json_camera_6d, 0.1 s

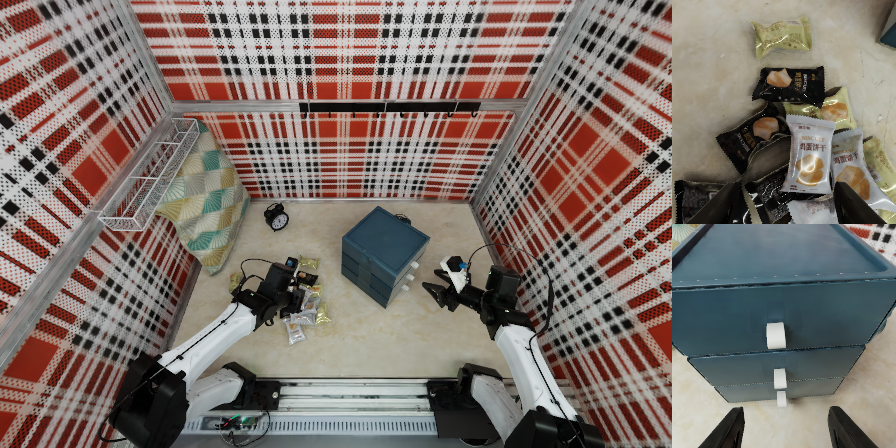R 284 163 803, -64 -25 73, 72 -52 46, 55. L -142 218 863, 15 11 98, 95 25 -17, 63. Camera 895, 0 -64 -77
{"right": {"position": [0.284, 0.163, 0.803], "rotation": [-0.265, -0.815, -0.514, 0.719, -0.523, 0.458], "gripper": 0.055}, "left": {"position": [-0.142, 0.218, 0.863], "rotation": [0.267, -0.962, 0.066, 0.953, 0.252, -0.170], "gripper": 0.063}}

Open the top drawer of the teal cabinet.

{"right": {"position": [0.277, 0.159, 0.795], "rotation": [-0.267, -0.806, -0.529, 0.695, -0.541, 0.473], "gripper": 0.052}, "left": {"position": [-0.134, 0.224, 0.856], "rotation": [0.288, -0.950, 0.119, 0.944, 0.261, -0.201], "gripper": 0.063}}
